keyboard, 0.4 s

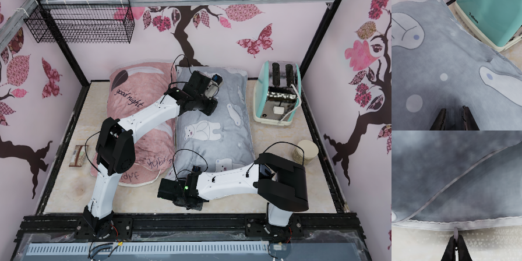R -45 846 268, -12 97 23, 96 17 -21, 4. L 57 701 615, 48 69 53, 74 1 -68, 20. Camera 869, -1 82 57, 100 2 0

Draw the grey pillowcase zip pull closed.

R> a43 f1 w11 e2 j2 x4 L> d2 r10 w2
